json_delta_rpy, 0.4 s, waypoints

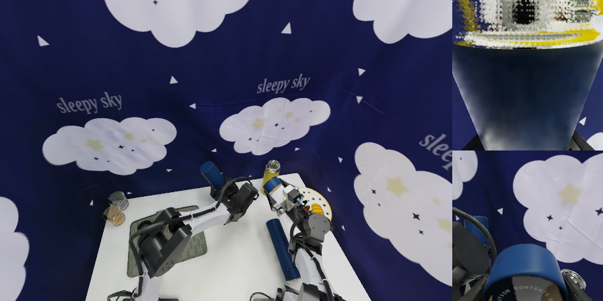R 325 -209 283, 82 55 16, 51 -83 24, 65. L 426 -5 163, 86 43 -29, -51 79 -34, 65. Camera -59 -38 865, 70 0 -72, 0 -100 0

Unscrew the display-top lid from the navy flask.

{"right": {"position": {"x": -0.4, "y": 0.1, "z": 0.7}, "rotation": {"roll": 0.0, "pitch": -0.1, "yaw": 0.0}, "grip": 0.26}, "left": {"position": {"x": -4.1, "y": 4.2, "z": 11.3}, "rotation": {"roll": 2.2, "pitch": -1.9, "yaw": 1.6}, "grip": 0.27}}
